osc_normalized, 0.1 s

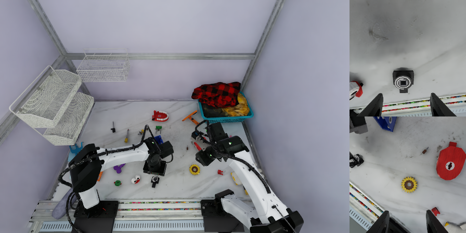R 193 -203 197, 25 29 -92, 64 -77 -7, 49. L 155 22 64, -11 0 -99, -18 -98 2, 61. Camera -105 -70 883, 62 -1 -79, -1 -100 1

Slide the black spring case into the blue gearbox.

[0.017, -0.022, 0.013, 0.007, -0.018, -0.027, -0.05, 0.000, 0.000, 0.000, 0.000, 0.000, -0.006, -0.37]
